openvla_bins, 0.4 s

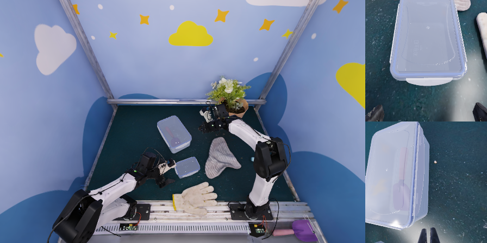R 107 44 915, -60 20 77, 77 -10 63, 0. L -71 287 835, 68 23 69, 36 73 -59, 92. Camera 876, 1 -64 -77

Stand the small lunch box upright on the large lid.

128 128 128 128 128 128 0 150 131 145 127 127 129 254
